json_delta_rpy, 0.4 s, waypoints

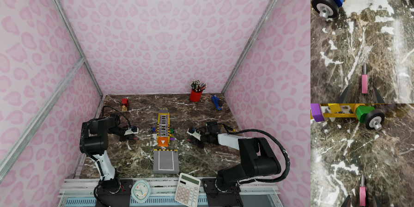R 268 -184 22, 28 60 -75, 90 -43 0, 32. L 299 230 21, 2 -64 -77, -100 -1 -2, 32. Camera -122 59 876, 65 1 -76, -1 -100 -2

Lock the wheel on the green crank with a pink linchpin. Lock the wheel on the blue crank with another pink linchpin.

{"right": {"position": {"x": 0.9, "y": -1.6, "z": -7.2}, "rotation": {"roll": -1.6, "pitch": 0.4, "yaw": -1.1}, "grip": 0.00}, "left": {"position": {"x": -3.9, "y": -3.6, "z": -5.1}, "rotation": {"roll": 0.0, "pitch": 0.7, "yaw": 0.3}, "grip": 0.00}}
